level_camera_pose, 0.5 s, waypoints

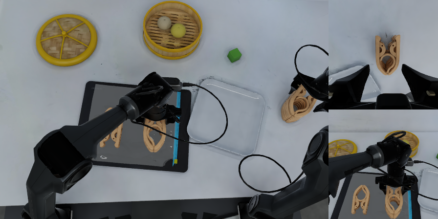R 483 807 341, -1 100 0, 77 1 -64, 84. L 16 834 275, 0 100 -2, -100 0 2, 62. Camera 901, 5 94 35, 100 -5 0
R621702335499600500577501436084 L504709319500600498400500502062

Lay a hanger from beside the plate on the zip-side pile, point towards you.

R622703335499600499577500436086 L504710319500600500400500501058
